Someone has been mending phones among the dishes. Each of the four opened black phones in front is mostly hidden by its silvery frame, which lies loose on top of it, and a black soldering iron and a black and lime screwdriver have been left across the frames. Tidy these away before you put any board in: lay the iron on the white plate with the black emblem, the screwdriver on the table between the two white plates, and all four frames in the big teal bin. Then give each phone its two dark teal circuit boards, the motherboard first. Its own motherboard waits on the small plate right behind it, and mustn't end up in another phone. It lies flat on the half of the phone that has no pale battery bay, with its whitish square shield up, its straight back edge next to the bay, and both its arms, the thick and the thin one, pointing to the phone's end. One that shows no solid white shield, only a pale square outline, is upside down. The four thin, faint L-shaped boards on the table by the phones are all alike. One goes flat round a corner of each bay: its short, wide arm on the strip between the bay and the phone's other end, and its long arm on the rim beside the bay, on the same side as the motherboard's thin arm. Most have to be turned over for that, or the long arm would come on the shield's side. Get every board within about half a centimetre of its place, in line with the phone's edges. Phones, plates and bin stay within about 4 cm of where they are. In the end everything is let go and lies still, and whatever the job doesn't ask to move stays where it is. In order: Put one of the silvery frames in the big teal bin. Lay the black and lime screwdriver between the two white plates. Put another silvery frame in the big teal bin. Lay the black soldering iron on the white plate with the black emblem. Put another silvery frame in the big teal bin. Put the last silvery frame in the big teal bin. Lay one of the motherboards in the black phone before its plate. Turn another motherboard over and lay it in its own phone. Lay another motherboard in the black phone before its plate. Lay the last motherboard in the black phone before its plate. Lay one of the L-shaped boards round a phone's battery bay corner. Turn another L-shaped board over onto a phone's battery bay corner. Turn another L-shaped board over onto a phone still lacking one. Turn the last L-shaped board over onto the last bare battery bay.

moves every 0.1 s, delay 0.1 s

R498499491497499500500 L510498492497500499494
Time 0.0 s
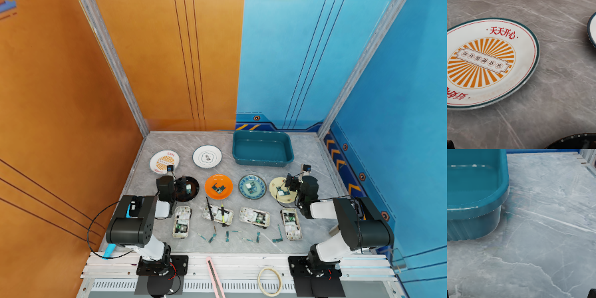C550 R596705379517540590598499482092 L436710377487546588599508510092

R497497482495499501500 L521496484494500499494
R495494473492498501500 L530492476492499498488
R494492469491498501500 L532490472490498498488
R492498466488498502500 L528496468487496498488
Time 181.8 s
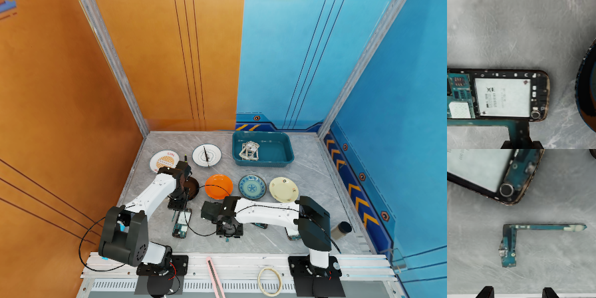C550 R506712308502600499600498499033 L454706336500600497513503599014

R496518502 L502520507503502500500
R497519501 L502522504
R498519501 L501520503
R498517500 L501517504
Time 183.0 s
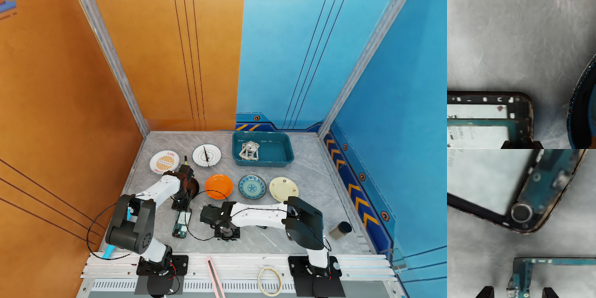C550 R504721309500600500600500499033 L455716340501600499514501599014

R502506499 L500506497
R502506499 L500505497
R502505499 L501503499
R501503499
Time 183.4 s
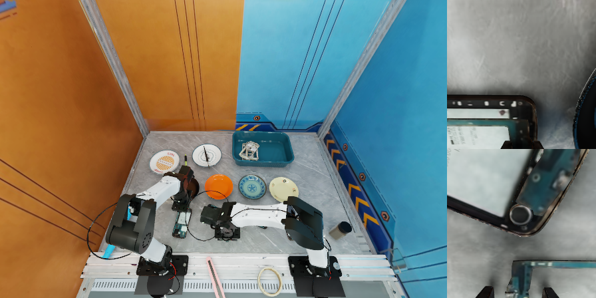C550 R504722309500600500600500499033 L455718339500600498514501599014

R500502499
R500502500
R500502500
R500502499
R500501499 L500503500500500500506
R501500500 L500506500
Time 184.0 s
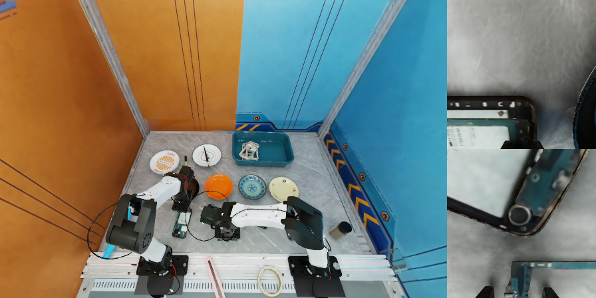C550 R504722309500600500600500499033 L455718339500600499515501599014

R500500500 L500506500
R500501499 L501503501
R500501499 L501500502
R501500500 L501499502
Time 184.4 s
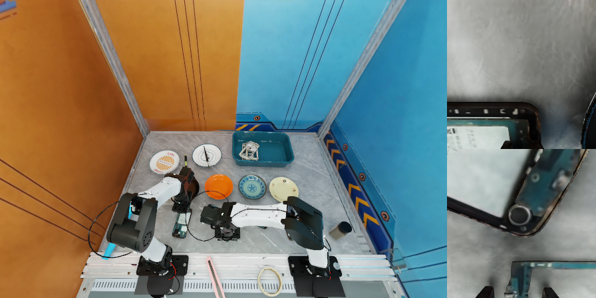C550 R504722309500600500600500499033 L455720339500600498515502599014

R500500500500499500476 L500499502500500500514
R500501499500499500476 L500499501500500500513
R501501499500499500489 L500499502500500500508
R501500500500500500495 L500499502
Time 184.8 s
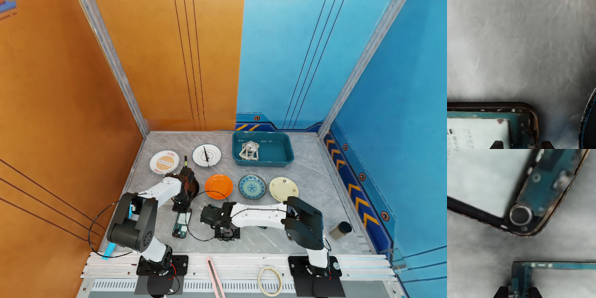C550 R504722309500600500600500499014 L455720339500600499516501599027

R501501500500500500495 L501499502
R501500499500500500495 L501499502
R501501499500500500504 L501492502
L500486502
L499473498
L498461491
L497464489
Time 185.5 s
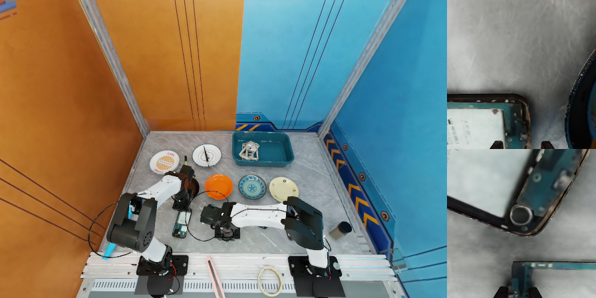C550 R504722309500600500600500499014 L456716340500600499516501599027

L494464480
L492468471
L491468468
L493474476
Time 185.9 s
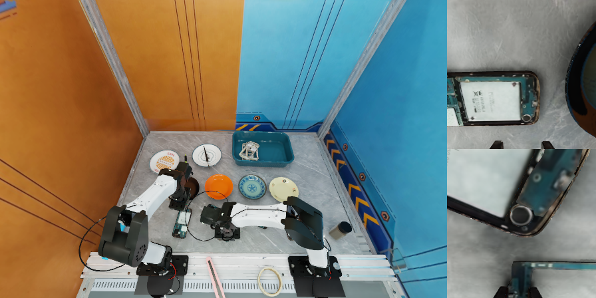C550 R504722309500600500600500499014 L455706336501600501516499599027

L494478480
L495482481
L495482482
L495482484
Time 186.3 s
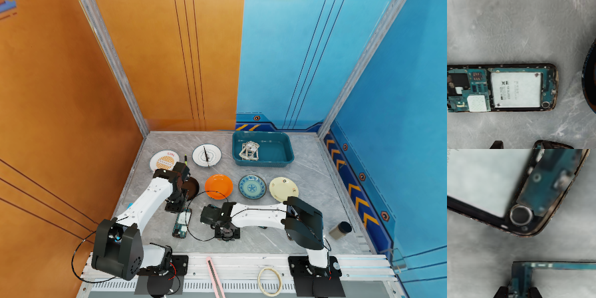C550 R504722309500600500600500499014 L454700331500600499516501599027

L496484487
L496487488
L497488489
L497488490
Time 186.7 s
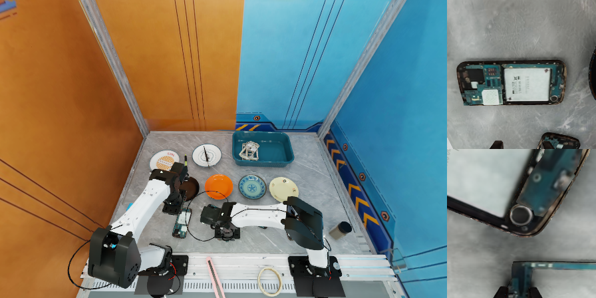C550 R504722309500600500600500499014 L453696328500600499516501599027

L497487490
L497489492
L497491493
L498494495
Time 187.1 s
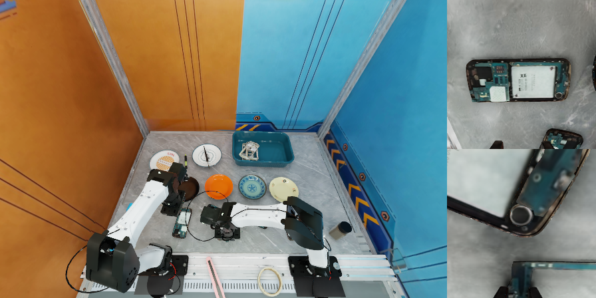C550 R504722309500600500600500499014 L452694326500600499516501599027

L499495496
L499495497
L499495497
L499495498
